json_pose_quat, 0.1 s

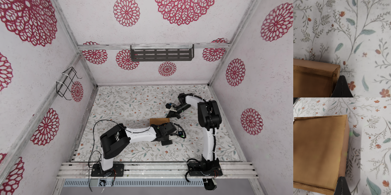R 354 -109 50, -23 75 -62, 97 15 -19, 0. L 186 -102 44, 19 -44 -88, -98 -10 -16, 0. Camera -126 41 891, 63 1 -78, -1 -100 -2
{"right": {"position": [0.354, -0.109, 0.050], "rotation": [0.379, -0.617, -0.655, -0.215], "gripper": 0.000}, "left": {"position": [0.186, -0.102, 0.044], "rotation": [0.098, 0.706, -0.664, 0.226], "gripper": 0.000}}

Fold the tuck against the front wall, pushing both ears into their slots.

{"right": {"position": [0.365, -0.110, 0.049], "rotation": [0.354, -0.609, -0.671, -0.232]}, "left": {"position": [0.162, -0.097, 0.049], "rotation": [0.122, 0.700, -0.673, 0.204]}}
